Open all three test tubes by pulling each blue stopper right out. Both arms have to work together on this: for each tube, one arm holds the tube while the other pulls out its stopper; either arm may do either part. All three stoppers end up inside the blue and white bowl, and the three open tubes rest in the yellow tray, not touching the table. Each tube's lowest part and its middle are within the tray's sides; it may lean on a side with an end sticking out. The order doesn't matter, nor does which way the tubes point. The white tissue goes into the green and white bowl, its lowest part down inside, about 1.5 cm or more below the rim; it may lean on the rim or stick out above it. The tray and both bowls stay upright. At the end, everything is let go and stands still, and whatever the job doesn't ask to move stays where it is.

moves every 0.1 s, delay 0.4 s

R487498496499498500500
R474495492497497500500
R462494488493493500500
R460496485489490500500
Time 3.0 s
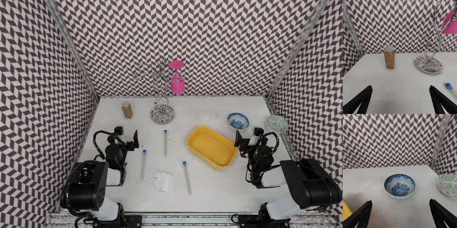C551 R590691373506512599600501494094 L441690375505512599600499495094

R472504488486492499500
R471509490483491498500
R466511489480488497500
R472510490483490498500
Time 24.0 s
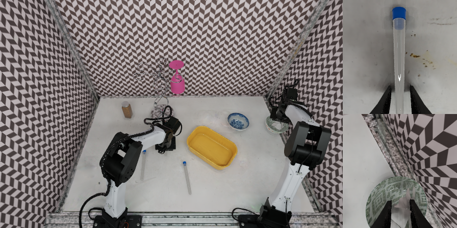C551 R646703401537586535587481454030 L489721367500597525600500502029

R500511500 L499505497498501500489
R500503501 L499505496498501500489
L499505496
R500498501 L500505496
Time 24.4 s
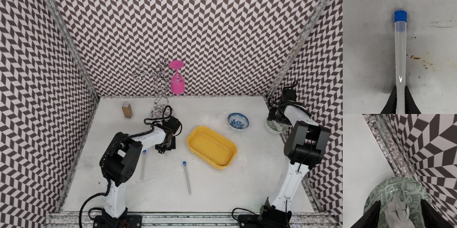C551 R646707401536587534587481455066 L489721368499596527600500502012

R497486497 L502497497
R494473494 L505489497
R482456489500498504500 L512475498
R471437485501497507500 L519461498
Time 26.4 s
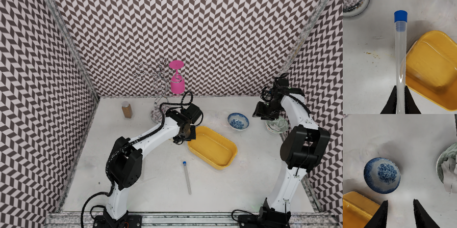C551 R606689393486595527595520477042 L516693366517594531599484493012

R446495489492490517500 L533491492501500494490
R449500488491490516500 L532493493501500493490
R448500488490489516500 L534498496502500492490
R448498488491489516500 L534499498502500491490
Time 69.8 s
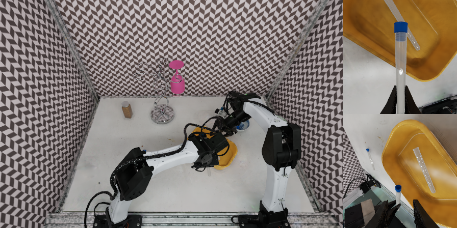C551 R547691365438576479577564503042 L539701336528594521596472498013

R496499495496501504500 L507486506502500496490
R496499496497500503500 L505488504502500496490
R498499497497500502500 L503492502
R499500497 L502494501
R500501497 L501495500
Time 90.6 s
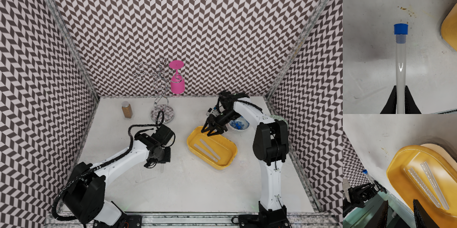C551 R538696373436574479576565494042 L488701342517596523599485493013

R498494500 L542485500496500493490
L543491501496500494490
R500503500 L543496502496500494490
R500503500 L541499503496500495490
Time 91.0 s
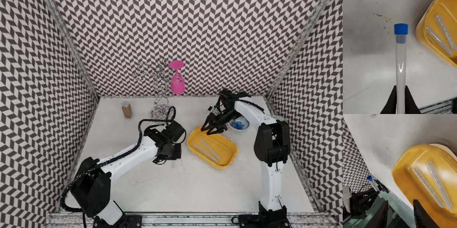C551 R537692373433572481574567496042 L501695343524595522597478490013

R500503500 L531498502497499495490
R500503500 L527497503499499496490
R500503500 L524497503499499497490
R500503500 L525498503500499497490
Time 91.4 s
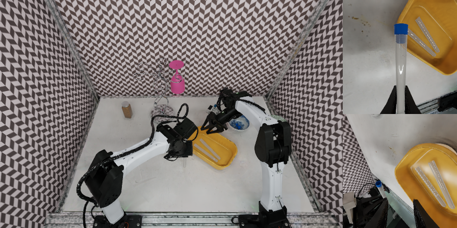C551 R537691373432571481573569496042 L514694345529594519596473489013

R500503500 L523500502
R500503500 L519499501
R500503500 L517497502
R500503500 L516496503
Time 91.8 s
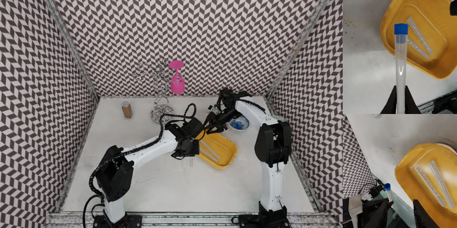C551 R537691373432571481573569496042 L521696346530594518595471490013

R500502500 L515496502
R500503500 L515497502
R500502500 L514497501
R500502500 L511496501
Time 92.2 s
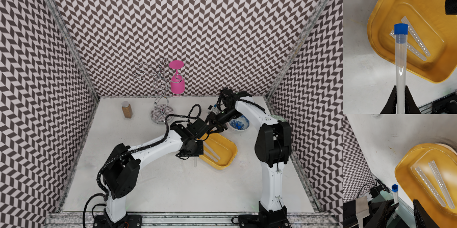C551 R537691373432571481573569496042 L526697347531594517595471490013

R500502500 L509495500
R500502500 L507494500
R500502500 L507494500
R500502500 L507494500
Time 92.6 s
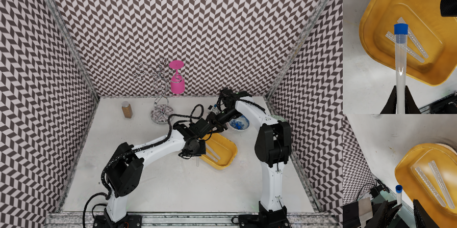C551 R537691373432571481573569496042 L528698347531594517595470490013

R500502500 L507494500
L505496500
L502499499
hold
hold
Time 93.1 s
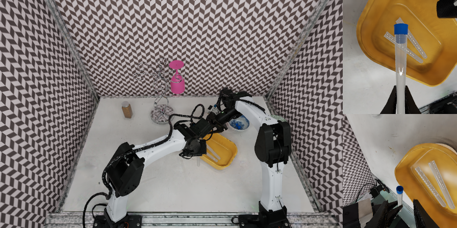C551 R537691373432571481573568496042 L529698347532593517595469490013

hold
hold
hold
R492508495
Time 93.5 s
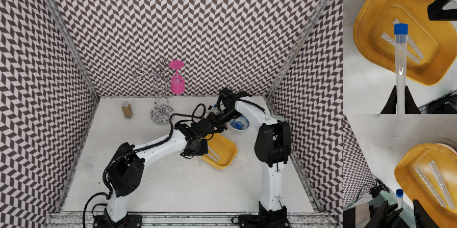C551 R537691373432571481573568496042 L530697347533593518594469491013

R484515490
R482517489
R484508495
R491496504506501501500
R496491506506502501500
R499490504505501501500
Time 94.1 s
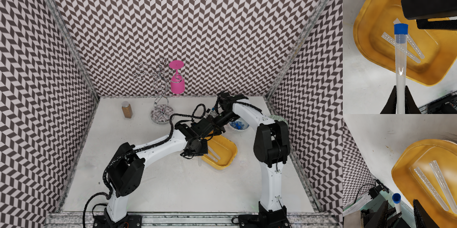C551 R534696370433571478574567494042 L530697347532593518595469491013

R500490501504501500500
R500489500503501500500
R500489499
R501489499503500501490
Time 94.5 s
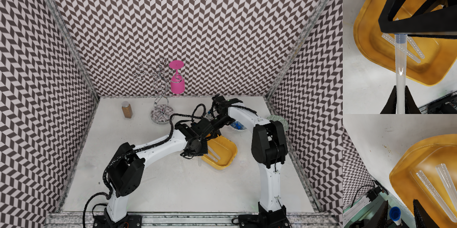C551 R530700369433571478574568494042 L530697347532593518595469491013

R501489499503500501490
R501491500503500501488
R500495500502500500493
R500500500500500500471
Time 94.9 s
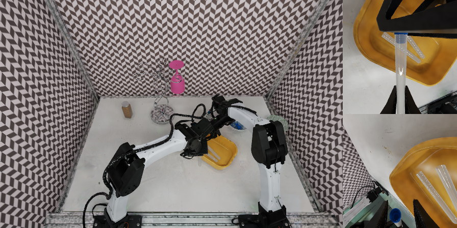C551 R530700369433571479574567494040 L530697347532593518595469491013

R500502500500500500474
R500502500499500500486
R500502500499500500486
R500502500499500500486
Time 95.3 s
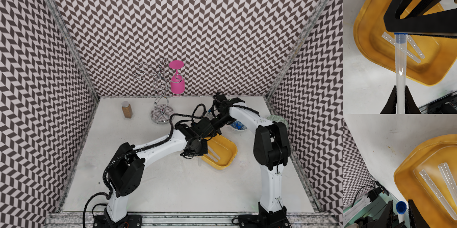C551 R530697369433571481573568496020 L530697347532593518595469491013

R501501504 L500499498
R501501509 L499499495
R502500516 L499500492
R502500522 L499500488
R502501527 L498501483
R504502531 L498501477497502500490
R505501531 L498500476496503499490
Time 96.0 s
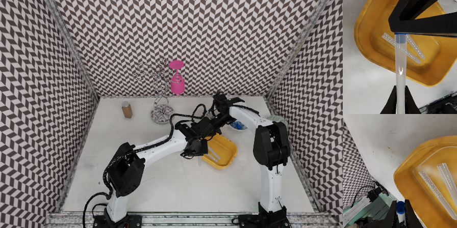C551 R530696370433572481574568496014 L530697348532593519595470491013

R506504523 L497495484
R505507515495499500490 L495492491
R505508511494499500490 L496491494
R519504501496500498490 L502489500500496497490
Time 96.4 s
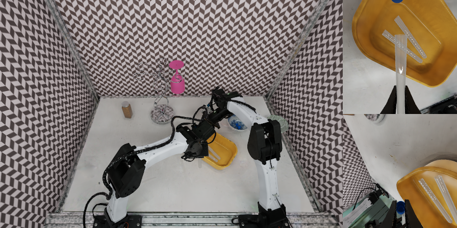C551 R530695379433572483573568498014 L531699345530593519595471491013

R532499494498500497490 L509487506499493497490
R543495486502501494490 L514484510499489496490
R547485483508502491490 L517486514499486497490
R542477485513501490490 L512495511498485499490
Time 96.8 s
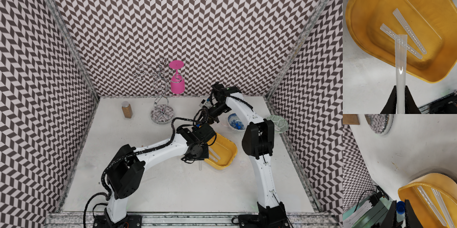C551 R530694386433572484573568499014 L531699343531594518595471491013

R540477493518500488490 L510499511497484500490
R543485499517500487490 L510499512497482500490
R544495500514500486490 L510498513497483499490
R547501507512501485490 L511499514498482499490
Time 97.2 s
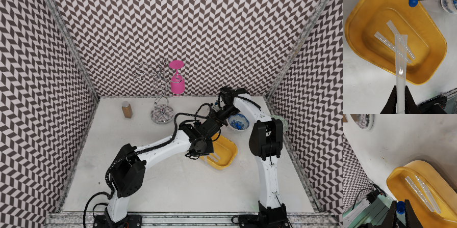C551 R542695380437576483577563495014 L536693347534591522594465499013

R548503512512500484490 L511502514498482499490
R545502515512500485490 L510504513498483500490
R544504520511500484490 L510507513498483500490
R544506524510499483490 L509509514498482500490
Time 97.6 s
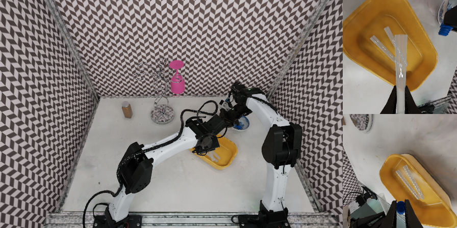C551 R554689378446584495584554503014 L541691351533591525592463514013

R542506527510499483490 L509510514498483499490
R542509533509498483490 L509512514499483499490
R541517534507499483490 L508514513499483499490
R539522533504499483490 L508514512499483499490
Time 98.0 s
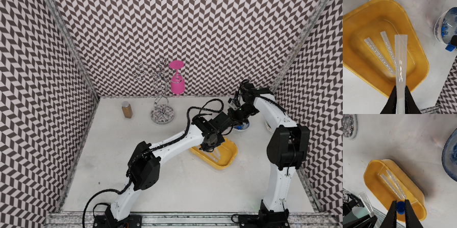C551 R566691381459591504591541506014 L547691356531590530587461529013

R531519524502499487490 L504512509499487500490
R527516521502498489490 L503512508499489501490
R524515518502498491490 L502511508499490501490
R522516517501499493490 L503510508500491501490
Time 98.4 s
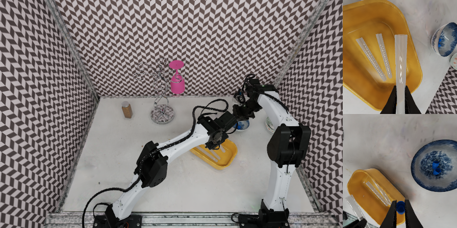C551 R577691390472595512596526510014 L551693361528590534580458542013

R520516516500499494490 L502512506499492502490
R518515514500500495490 L500512504499494502490
R516513512500500495490 L500510504499495502490
R515512510500500496490 L498510503499495502490
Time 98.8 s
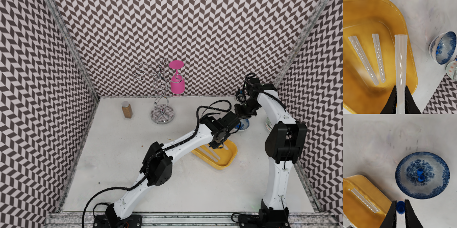C551 R583695395481597514598517512014 L554695364527589537575457551013

R514511511500499496490 L500509504500496502490
R514512511500500496490 L499510503500496502490
R514512510500500496490 L499510503500496502490
R512512507499500497490 L498509501499497502490
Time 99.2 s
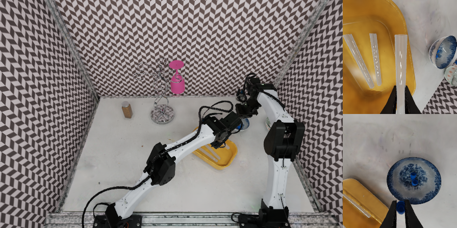C551 R586697398485598515598513512014 L556697366525589538572456555013

R510510507 L498507501499498502490
R509509506 L497506500
R508509505 L497507499
R507509504 L496508499499499503490
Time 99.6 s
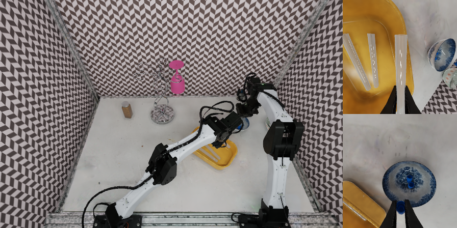C551 R588698399487598515599511513014 L557698367524589539570456557013

R508509504 L497507499
R507508502 L498506499
R504505501 L499503500
hold
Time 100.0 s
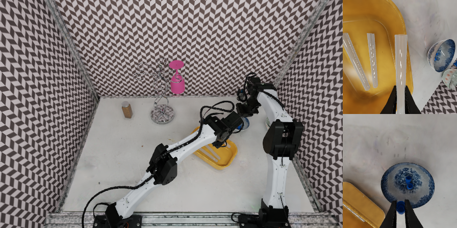C551 R589698400488598516599510513014 L557698367524589539569456557013

L501496501
L501497501
hold
hold
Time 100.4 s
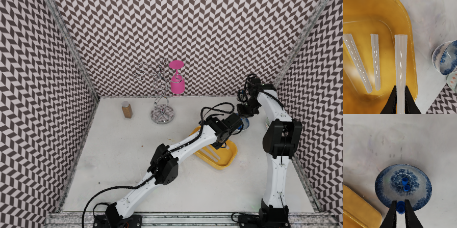C551 R591701401489598515599509513014 L556700367521590538570459558013

hold
R499510499501500499490 L499516501499500502490
R500519499503500497490 L497530503498500503490
R500519499503500497490 L497531503498500503490
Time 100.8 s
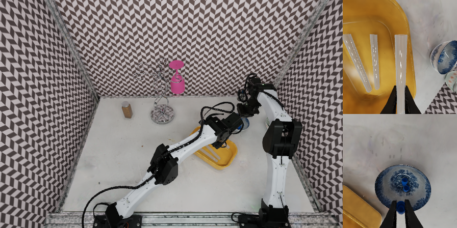C551 R591700401489598515599509513014 L556699367522590539570458558013

R501511503507500496490 L497536505498500504490
R500502511512500496490 L499537508499500503490
R499497510512500496490 L499531508
R498496509510500497490 L497529506
R498495511509500498490 L497522506
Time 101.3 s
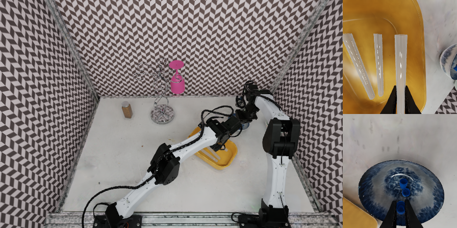C551 R592711398491599509599508512014 L555707366518591537571462559013

R498492509508500499490 L498514506
R497493506506500500490 L499509507
R497493503505500500490 L499503507
R497493502504500500490 L498503506
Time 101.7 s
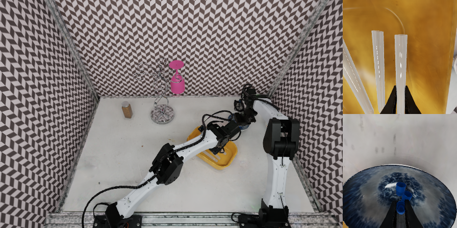C551 R592716398494599513599505513014 L555716366516592535572465560013

R497493501504500500490 L496504505
R497493501503500500490 L495503505
R497493501503500500514 L495502505500500501516
R497493501503500500513 L495502505500501501516
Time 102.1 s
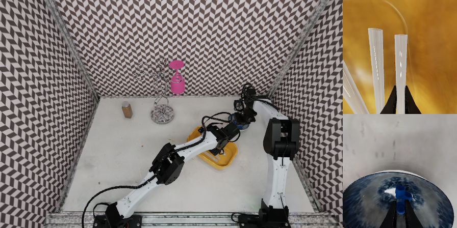C551 R592716400494599516599504513014 L556718367517592536572464560013

R497493501503500500511 L496501504500501500513
R498494500 L497501502
R499494501
R499494501
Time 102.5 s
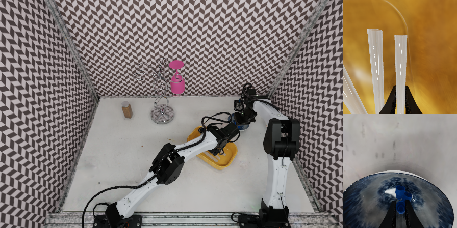C551 R592716400494598517599504513021 L556719367517592536572464560020

R499483501 L497488497
R499472500 L496475494
R500454498 L491455490
R500440494 L488434486501499498500
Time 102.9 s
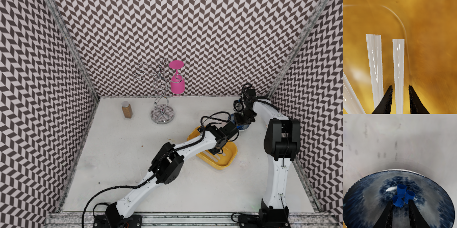C551 R591716400494598518599503514026 L555719368517592536572463559027

R500450484500501500540 L488429487503499495540
R500468476498501500540 L490432489505499493540
R500488472495501500523 L490449490504499494524
R501501475494500500500 L492468492503499495500
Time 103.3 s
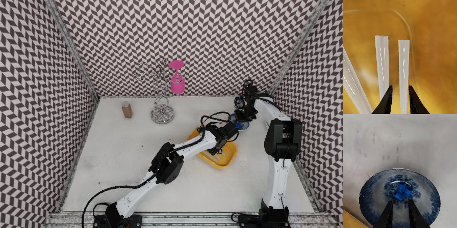C551 R591708401494598521599503514026 L553718366514593534574467559027

R501505481494500500500 L495478494502499496500
R501503485496500500500 L498478495503499495500
R501499488 L501472497504499494500
R501498488 L501468497504499493500
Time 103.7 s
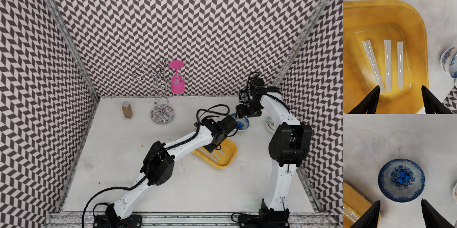C551 R591694397494597524599502513068 L549702364517591537572463559069

R501497490 L501466498505499493500
R502498491 L501469497504499494500
R502500493 L502473498504499494500
R502501495 L503477499503499495500
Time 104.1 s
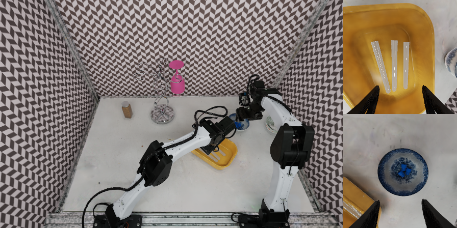C551 R591695392494598521599503513069 L546702362516592536573464559070

R502502497 L503479499503499495500
R502503497 L503479499503499495500
R502503497 L503479499503499495500
R502503497 L503479499503499495500
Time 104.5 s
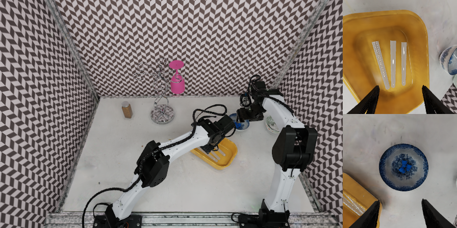C551 R591694390494598521599503513069 L545698362518591537572462558070

R502502498 L504480500503499495500
R501501499 L503486499502500497500
L503495499
L502501498
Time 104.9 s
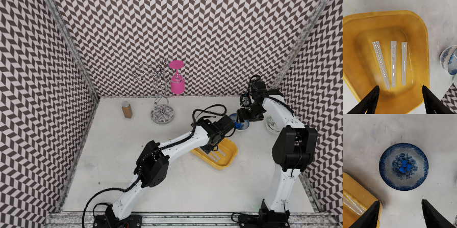C551 R591694390494598521599503513069 L545698362518591538572461558070

L502502499
L502502499
hold
hold
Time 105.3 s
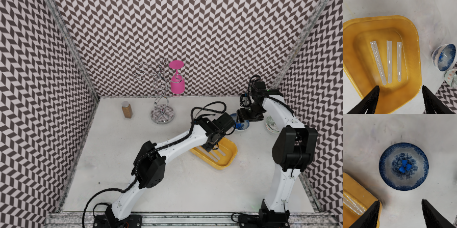C551 R591694390494598521599503513069 L545693362521589540570457558070

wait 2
L500503500
L500503500
L500503500
L499504500
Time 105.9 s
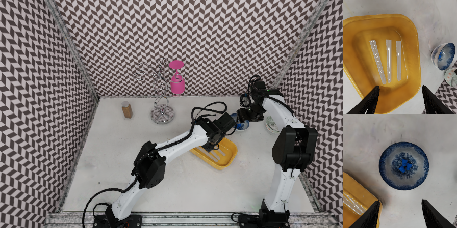C551 R591694389494598520599503513069 L546692362522589540570457557070

L499505500
L499505499
L499505499
L499505500
L499505500
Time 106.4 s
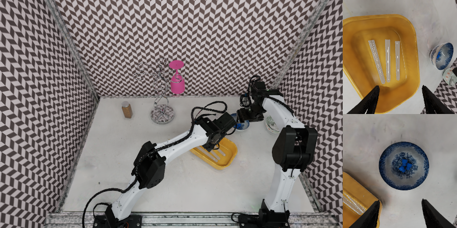C551 R591694389494598520599503513069 L546692362522589541570456557070

L499504500
L499502500
hold
hold
hold
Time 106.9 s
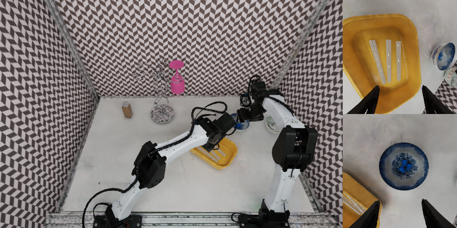C551 R591694390494598521599503513069 L546693362522589540570457557070

hold
hold
hold
hold
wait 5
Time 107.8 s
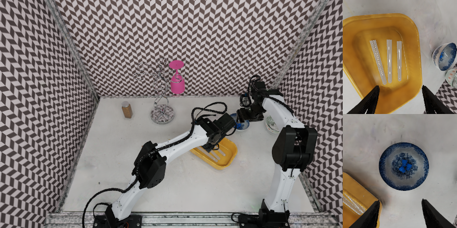C551 R591694390494598520599503513069 L546693362521589540570458557070

done
